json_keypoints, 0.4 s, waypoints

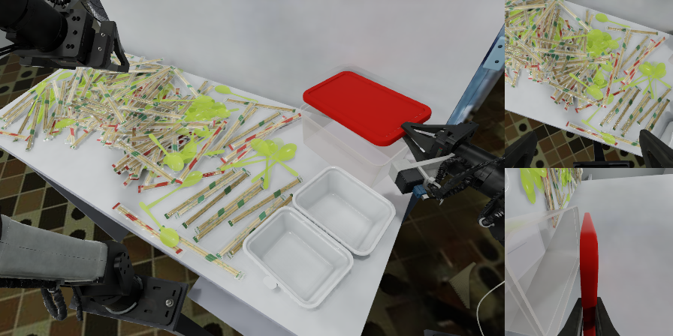R 335 -162 160, 68 73 -10, 10 4 99, 11. L 272 349 325, 48 -1 -88, -2 -100 0, 94. Camera -82 -5 583, 57 20 -80, 20 -97 -10
{"right": {"points": [254.1, -250.0, 171.7, 333.7, -163.1, 144.2, 336.8, -161.8, 175.4]}, "left": {"points": [214.2, 349.8, 430.0, 271.1, 291.9, 324.8, 272.9, 405.9, 324.9]}}

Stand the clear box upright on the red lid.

{"right": {"points": [249.7, -263.7, 214.2, 323.9, -169.8, 200.7, 332.1, -175.9, 217.9]}, "left": {"points": [249.1, 312.0, 401.9, 300.1, 250.8, 298.4, 315.7, 352.6, 297.2]}}
